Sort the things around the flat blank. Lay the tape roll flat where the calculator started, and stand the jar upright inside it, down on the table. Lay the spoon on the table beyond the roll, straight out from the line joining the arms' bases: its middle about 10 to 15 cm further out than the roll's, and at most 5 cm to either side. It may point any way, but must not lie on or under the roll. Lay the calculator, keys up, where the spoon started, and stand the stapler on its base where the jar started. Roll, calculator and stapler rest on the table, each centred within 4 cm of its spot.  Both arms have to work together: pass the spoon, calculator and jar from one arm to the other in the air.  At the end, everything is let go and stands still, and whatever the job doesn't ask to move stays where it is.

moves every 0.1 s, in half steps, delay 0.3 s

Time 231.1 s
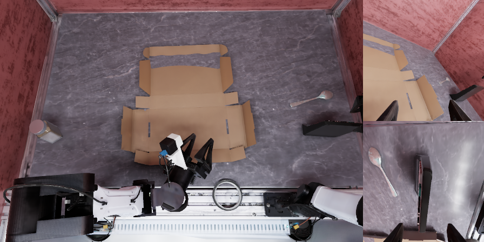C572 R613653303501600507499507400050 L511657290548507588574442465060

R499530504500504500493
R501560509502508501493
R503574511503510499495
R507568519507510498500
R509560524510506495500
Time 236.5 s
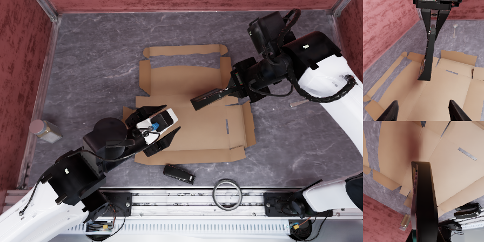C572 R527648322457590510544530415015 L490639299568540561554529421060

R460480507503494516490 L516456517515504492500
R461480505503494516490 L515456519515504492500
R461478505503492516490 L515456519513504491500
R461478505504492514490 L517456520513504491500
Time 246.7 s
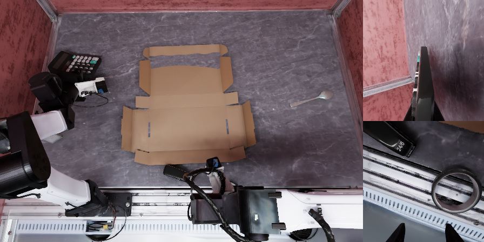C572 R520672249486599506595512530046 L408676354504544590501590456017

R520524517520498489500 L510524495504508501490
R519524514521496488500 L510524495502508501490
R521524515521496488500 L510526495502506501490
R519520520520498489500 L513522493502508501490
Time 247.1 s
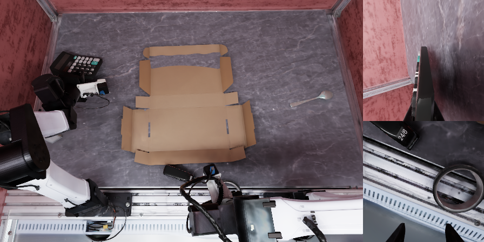C572 R520674245488599507593509536046 L407680355504543590499590457017

R519516527519502491500 L513516493502508501490
R518514531518504491500 L513510491500508500490
R520514531518504491500 L515510492500506500490
R520514531518504491500 L515510492500506500490
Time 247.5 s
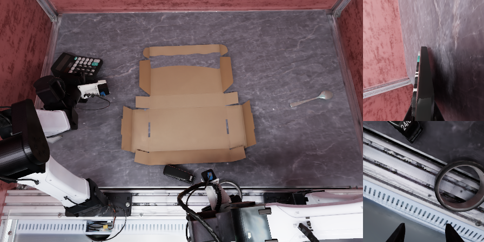C572 R520676243489599508591507540046 L407682355504542591498591458017

R518512531518504491500 L515510492500506500490
R517510526515504492500 L513510491500506500490
R514506521513502493500 L512508495
R512504514508502496500 L509506499
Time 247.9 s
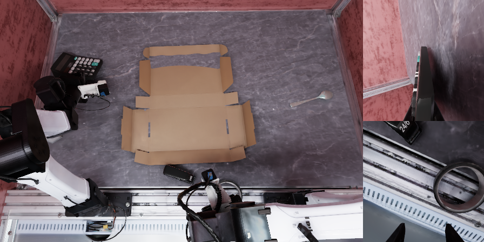C572 R520676244490599510592505540046 L407682355504542591497591458017

R508500509 L504502499
R505500504
hold
hold
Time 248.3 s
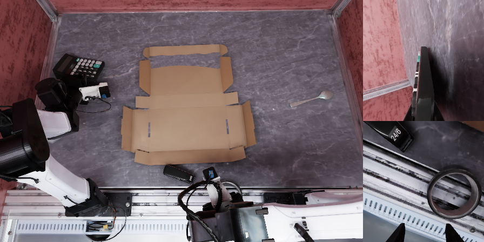C572 R521678246492598516592502539046 L408683354505542591497591458017

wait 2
R499528502492490498500 L500500500500500500514
R501558504485480493500 L500500500500500500509
R499556502485480493500 L500500500498500499507
R489560496482474497491 L501504498497500497513
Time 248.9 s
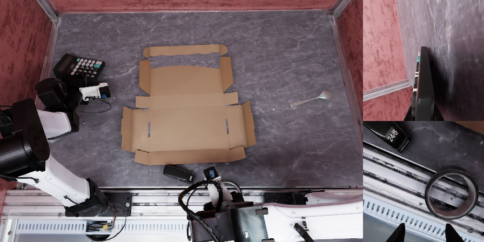C572 R522678247493598516592500539046 L408683354506542591497591458018

R480562492479472500491 L501506498497500497514
R480560492480476502495 L501506498497500497526
R481550492485480502500 L501506498496500499519
R477526487487484507494 L501506498496500499528
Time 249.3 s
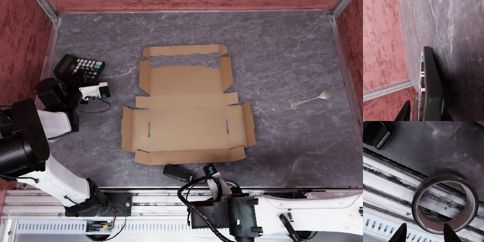C572 R525687249499599512589496544040 L408683354506541591496591459036

R476512488491488508494 L501506498496500499519
R482506490492492506491 L501504498498500499527
R488506492494494505494 L500500500498500499518
R492508493495494503492 L499500502500500500510
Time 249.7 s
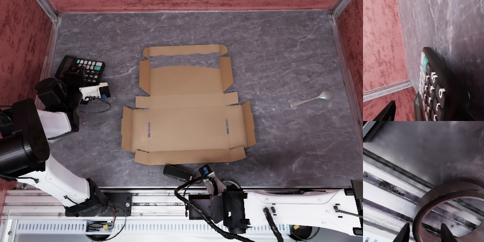C572 R525694249500600506586497551034 L408683354506541591496591459071

R492508493495496503494
R494506494495496503475 L496496474
R495502494496498501478 L494498444
R498454499497498501492 L495474423
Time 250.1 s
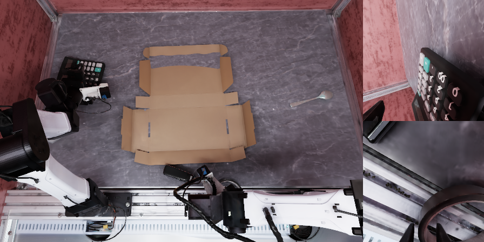C572 R524694248498600505585499552024 L408684354506542590497591458093

R499408504497500501492 L494450417
R504382535499502502492 L497406441
R513372567 L503384457
R536414587501504496492 L502412465485498493487
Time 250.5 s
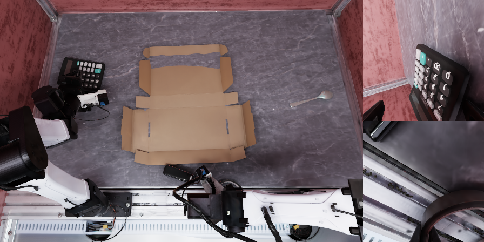C572 R523694248498600504585499553009 L407682346506542590497591458094

R549454584500500492492 L496446472473492485487
R549478578500496492492 L492480472462486480493
R531482549501494496492 L492512470464488482500
R531482549503494499492 L488526471462484482500
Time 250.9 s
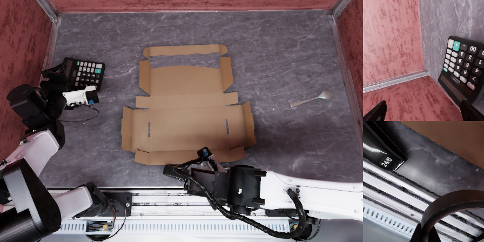C572 R522678259494600504587503548009 L407659342505535593494593465085

R533482554504494501492 L483532474464480482500
R543482570503498503492 L477524480464476481500
R536484553 L479520485473480485500
R540488546502494501492 L480526483471478485500
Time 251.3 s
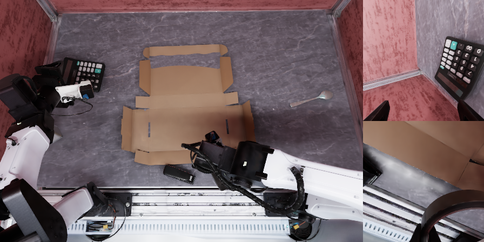C572 R528678270498600503588500547009 L406656340505547588501588452081

R547492544503494499492 L481536481467478486500
R558492556 L479536481465476485500
R548490542 L484530485472480489500
R549490538502494501492 L486530479470478489500
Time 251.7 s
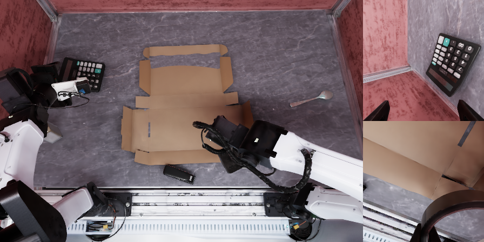C572 R534677280497600504589501545009 L404657338501557582510582443081

R556490536502494501492 L485530474468478488500
R570492545502498501492 L485528474466476487500
R553490531 L488526477471480491500
R553490525502494501492 L492528472469480491500
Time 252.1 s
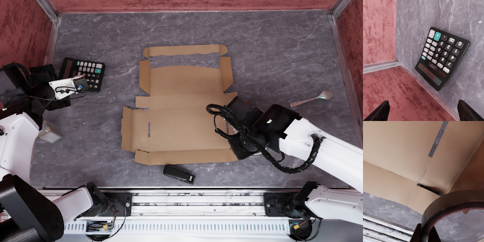C572 R542677289498600503590501544009 L402659337498566575519574435081

R559490525503494499492 L491528468467480492500
R577492530 L490526465465478491500
R561492521 L492522470471482493500
R560492515503494499492 L494522465469482492500
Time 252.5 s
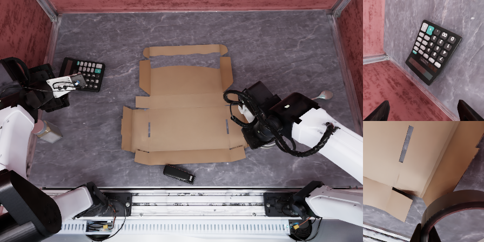C572 R551678295498600503591501541009 L400661335495574567527565429081

R565490512503494499492 L493522460464480493500
R581490515504498499492 L492520458462478494500
R562490509 L495520463468482494500
R560492502503494499492 L497520457466482496500
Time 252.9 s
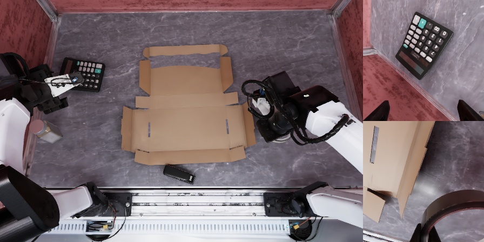C572 R562678300498600503592500540009 L399661332493582557534556424081

R565492501503494499492 L496520451463480497500
R582492500 L495514448461478496500
R561492498 L495514455467482498500
R557494491503494499492 L495512448465482498500
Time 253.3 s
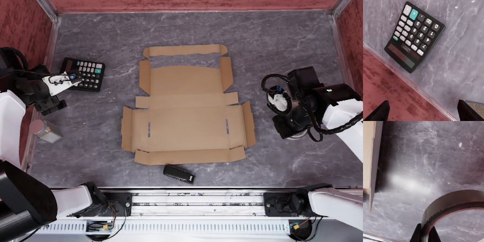C572 R574678303498600503593500537009 L398662329491588547540546421081

R562498484503494499492 L494512444461482498500
R577500480503498499492 L494506439458480500500
R557496486 L498508447465484499500
R545514489504494499492 L490512436461484498500
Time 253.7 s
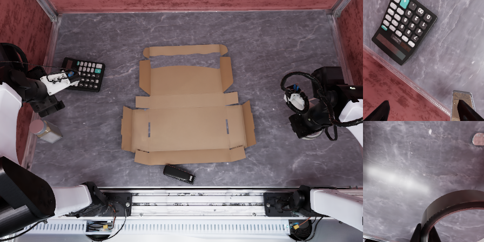C572 R586679302499600503594500535009 L397661325488593536546537419081

R541530490504492499492 L485514433459482498500
R543540488504496499492 L480512431456482499500
R535528496504496499492 L484510438465484499500
R517528507505494497492 L480512437467486498500
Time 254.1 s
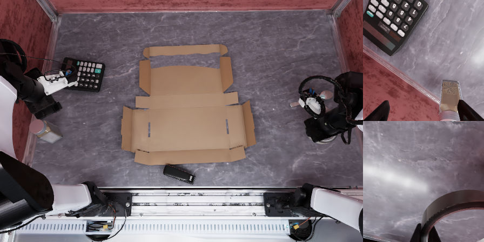C572 R596681300499600502594501533009 L396660321487596523552527419081

R507528511504494499492 L477514440470486497500
R505532506 L473516444470486497500
R503528505 L478516449471490497500
R503522505 L485514454473492498500
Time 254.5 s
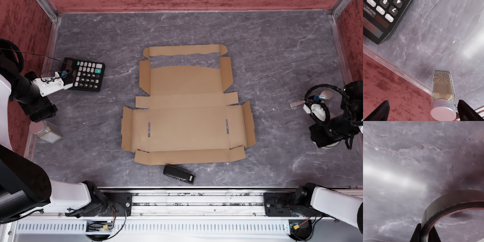C572 R601687298499600503594500534009 L393660316486598512557518420081

R502516507 L488510457476494497500
R503516505 L488510457476494497500
R501516504 L488510457476494497500
R501518503 L488510457476494497500
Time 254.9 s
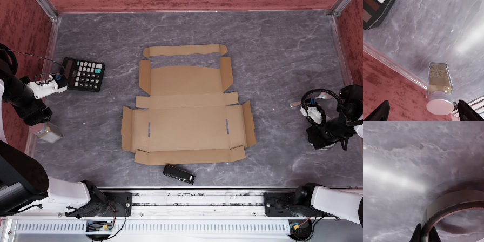C572 R601691298499600503594500535009 L389661312486599505561513422081

R499512502 L493510460478496497500
R499506502 L497508463480498498500
L502508467482498497500
L503506470484500497500
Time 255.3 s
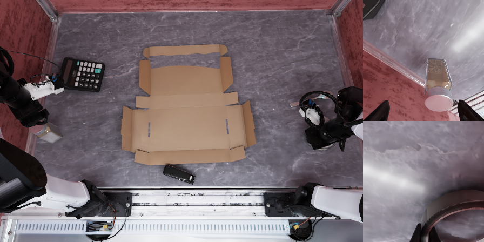C572 R602694298499600504594500535009 L387662311487599501563510423081

L503506471484500497500
L501506471484498497500
L502506473486498498500
L502506482490500499500
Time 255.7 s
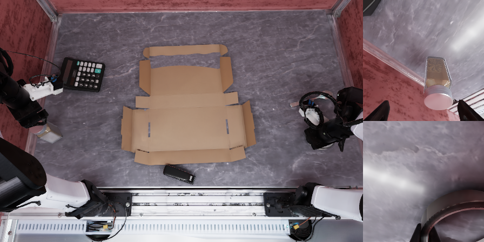C572 R602695298499600504594499535009 L387662310486599500564509423081

L502502488494500498500
L502502494
hold
hold
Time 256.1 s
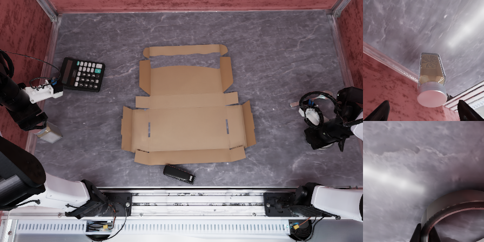C572 R602695299499600504594500535009 L387662307487599494564504423081

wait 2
R500500500500502500532 L496516492493506510500
R500500500501500498532 L492534485485510521500
R500500500501500498524 L489550476479512527494
L486554477477514533494
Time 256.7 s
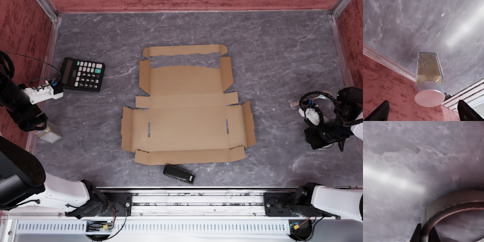C572 R602695298499600504594500535012 L387663306487599493564503423081

L481540488487512527500
L478530495495508524500
R495468503504500499500 L480516502500504515494
R489438501 L486510504501502511494
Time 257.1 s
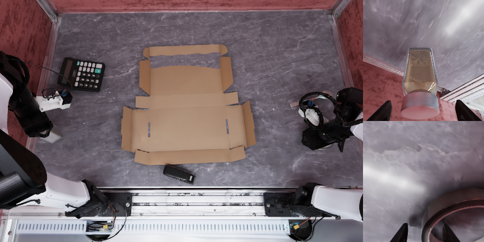C572 R602695298499600504594500535039 L387669302479596483560499420076

R484412503508500500500 L492506504502502507500
R486426506508498502500 L497506503
R464440501511496505500 L497506501501502504494
R440452496514494509500 L500508500499502504494
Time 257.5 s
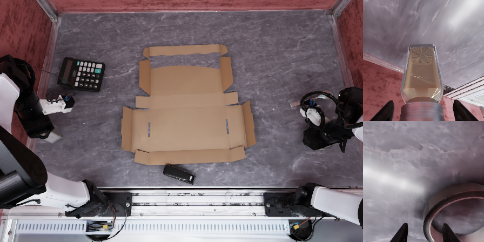C572 R601691298499600506594498535039 L385672301471594481558501419071

R425446500522492509500 L501506498
R415452503528492511500 L500504500501500503494
R411468502528494511500 L499502502502500501494
R416482501526494512500
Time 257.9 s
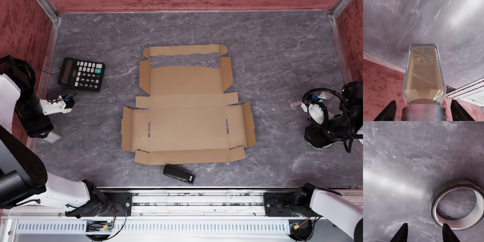C572 R597682299499599512593496537039 L384672301470594481558502418065

R417482506527496513540 L499498502502500501460
R417476516534498513540 L500498500500500500460
R421472524536500511527 L502498501500500500460
R435474526534504511507 L515474511507498492460
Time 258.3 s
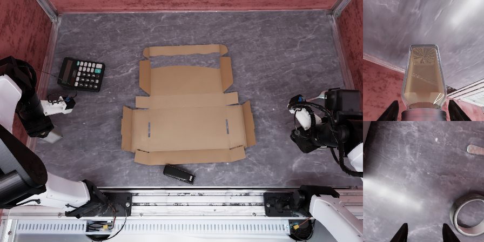C572 R582675298494596528589493545049 L384673301469593481558502418052

R451476531531506509500 L530450524514496483460
R457476531529508507500 L544430534520494477490
R453474531531506508500 L557428545524484476490
R446470532533504508500 L571438547524476476490
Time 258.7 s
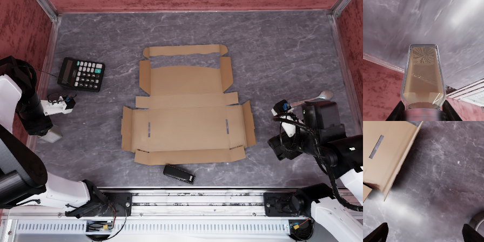C572 R569673297486591539586492550084 L385673302470594482558502418046

R454470532531504509500 L570452536520474477490
R454468534532506510500 L574464540519468479490
R448466534534506511500 L574476544519462479490
R450466533532504510500 L565482539516464482490
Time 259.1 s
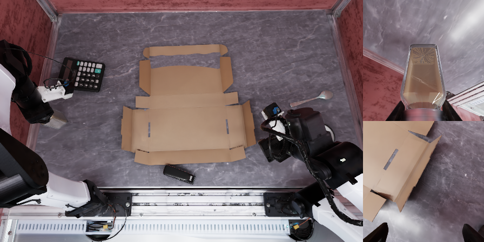C572 R562672297484587546585489551084 L390665309478597491560506420046

R449462535534504511500 L570486545514460481490
R447462536534506513500 L574488546513456479490
R452466533532506512500 L567490542510460480490
R446464532532504512500 L573488541511458478490
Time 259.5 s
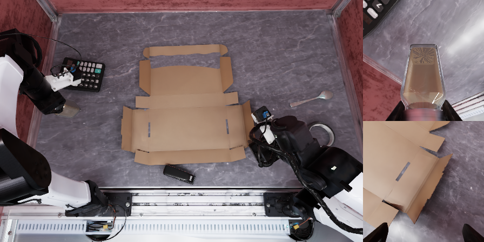C572 R554671297480582553583485553084 L400661315486599497569508428046

R444462533534506513500 L577486541509456478490
R447462530531504514500 L570486538507460479490
R444458531533504514500 L579486537505460476490
R444456531535504517500 L584486534503456476490
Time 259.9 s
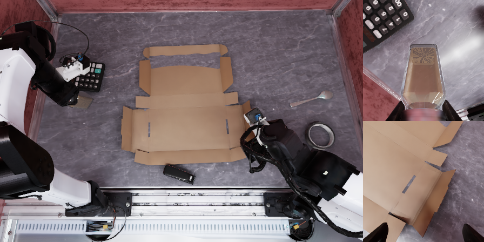C572 R547669299477575562582481553085 L411661322494600501581506442046

R443456528533504516500 L577486530503460478490
R441456528535504517500 L583484530501458475490
R441454530535504517500 L586482527500456473490
R444456527532504518500 L578482524499460475490
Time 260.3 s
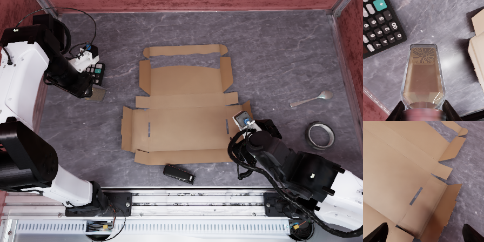C572 R540667300475569568581476554085 L423660327501600503590500456046

R442454526534504519500 L587482523498460474490
R438452525534502519500 L592482520494458473490
R442452524532502518500 L585482518493462475490
R440450525532502518500 L590480513491460474490
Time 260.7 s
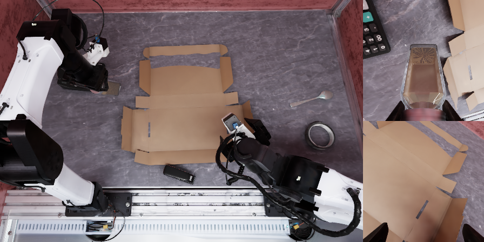C572 R532666301471561574580472554085 L435659330509599504595492471046

R438448525534500519500 L591478509489460474490
R440450523533500516500 L586478508489462474490
R438448525534500519500 L591478505485462472490
R433446527534500519500 L594478502483460474490
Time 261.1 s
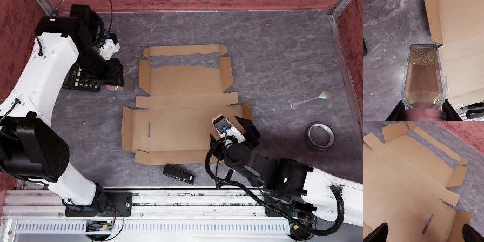C572 R525665302468553579579469553085 L447658332517598503598484486046

R437446527532500518500 L587478502484464476490
R437448533530500520500 L591476497480464475490
R437442541531500522500 L594474494479464475490
R439442542528500523500 L586476493480466475490
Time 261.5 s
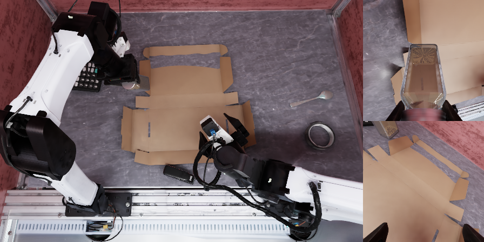C572 R517664304465545582578464552085 L460657332525597501597475502046

R437440549526500523500 L590476486476466476490
R437436554524500524500 L586474485475466478490
R440438553524500524500 L583474488475468478490
R451444537518498522500 L562478490481476481490
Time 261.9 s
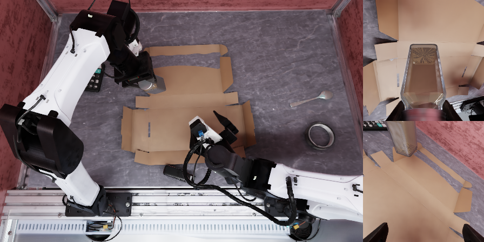C572 R511666306463539584575460552085 L471655330531595498594469516046

R463446524516498522500 L551478491482478484490
R470446516512498521500 L547480491484482485490
R475448513513500519500 L547478491486484485490
R477454514511500518500 L545480489486486485490
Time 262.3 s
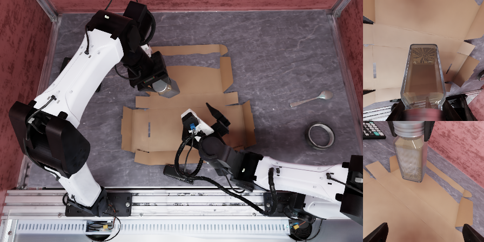C572 R505665313462533586576459550085 L483654327538592493589466531046

R477456512509500518500 L540480492488488486490
R479458512509502518500 L537480495490488486490
R482462511508502515500 L535480496489490488490
R489472507507502511500 L534482498489490488490
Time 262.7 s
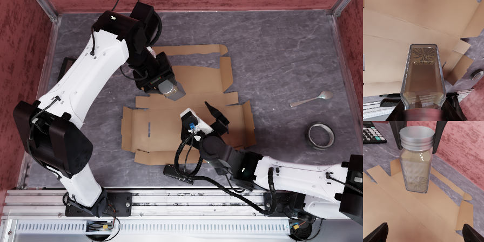C572 R504663313461531586577459550085 L488653326541591490586466539046

R496484505505502506500 L535482496490492486490
R501492504 L528484496491492489490
R501498503 L524484497493494489490
L519484500495496490490
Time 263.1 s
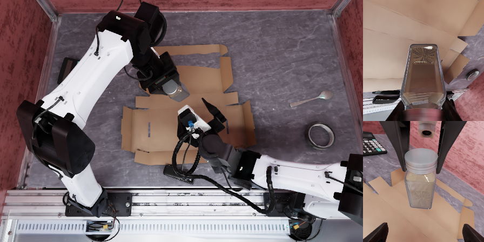C572 R501659314459526587579463549085 L491652325542590489583466543046

L518484502495498488490
L516484501497498489490
L516484501497498489490
L514486502497498491490
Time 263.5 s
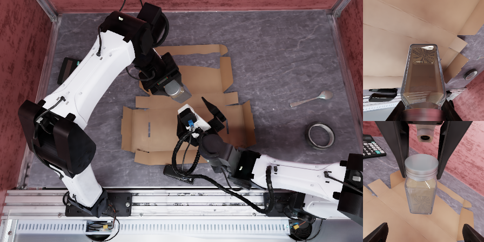C572 R501658315459525588580463548085 L492652325543590488583467546046

L510490501498500493490
L504496499
L499500497
L499502497
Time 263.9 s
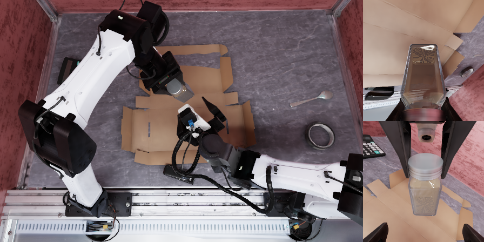C572 R501658315460525588580463547085 L494650325546588488581464546046

hold
hold
hold
hold
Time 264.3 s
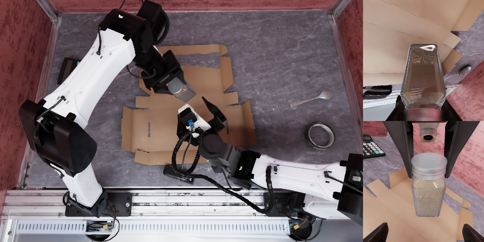C572 R501658315460525588580463547085 L494650325548587487580463547046

R491506522500500500496
R483510541
R480512550
R484504533
R480496523503492503500
R477494520503492503500
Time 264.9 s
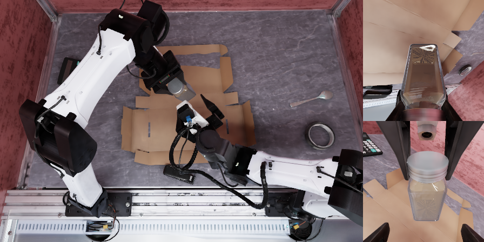C572 R501660319462526589580462546082 L494650325547587487580463547046

R478496525503494503500
R483498522501494503500
R485498516501494504500
R486494512503494505500
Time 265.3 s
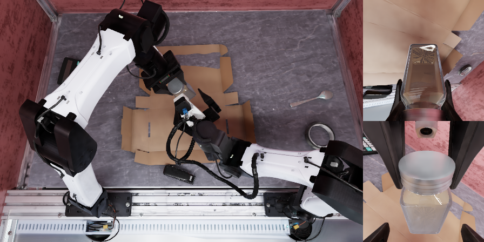C572 R499661324462526589580461546082 L494650325547587487580463547046

R486496510503496505500
R486496510503496503500
R488496511
R490494512501496504500
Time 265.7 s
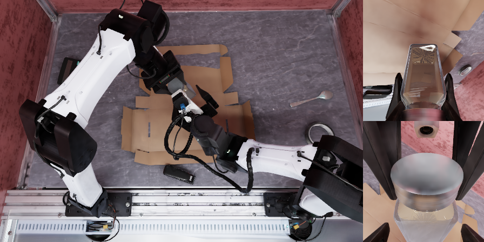C572 R498662327462526589580461546082 L494650325547587487580463547046

R491494508501496504485
R492494506501496504485
R491496501501496503485
R493498502501496503492
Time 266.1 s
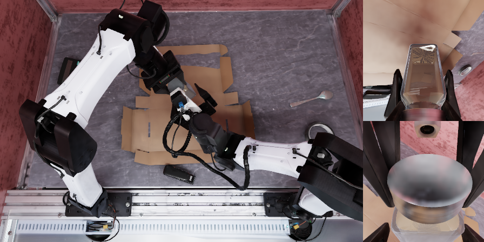C572 R497662328462526589580461546078 L494650325547587487580463547046

R493496502501496503460
R494496500501496503460
R494496500501496503460
R496496501501496503460
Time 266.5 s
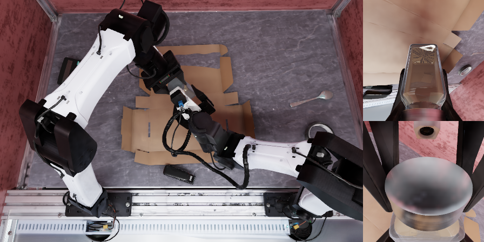C572 R496662329462526589580461546054 L494650325547587487580463547046

R496494501501496503460
R496494499
R498494499
R498496499
